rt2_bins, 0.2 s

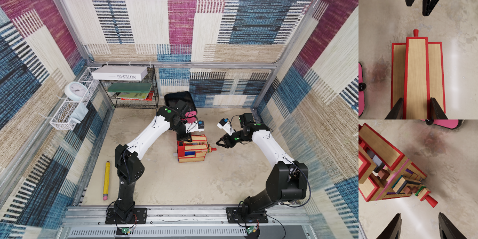R 339 -195 158, 22 61 -76, 69 -65 -32, 50. L 332 -19 210, 2 -51 -86, -100 -4 0, 31. Camera -105 47 911, 63 -1 -78, -1 -100 1

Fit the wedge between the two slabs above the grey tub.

0 128 128 128 128 128 128 113 128 127 128 126 131 132 255
